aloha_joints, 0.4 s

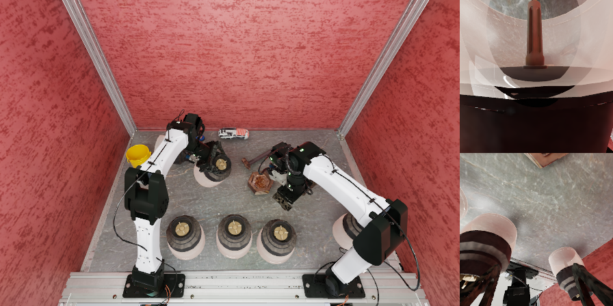R joints 33 96 90 -89 8 -8, 245 -174 176, 0 -16 -99, 64 -76 12, 94. L joints -14 118 110 -70 43 -89, 396 84 173, -3 -69 -72, 96 -23 18, 77. Camera -116 59 882, 62 -1 -78, 0 -100 1
[-0.247, 2.061, 1.914, -1.216, 0.743, -1.559, 0.81, 0.568, 1.668, 1.573, -1.555, 0.144, -0.136, 1.00]

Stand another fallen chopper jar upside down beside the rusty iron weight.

[-0.185, 2.024, 1.738, -1.240, 1.141, -1.510, 0.62, 0.494, 1.829, 1.628, -1.560, -0.130, 0.065, 1.00]
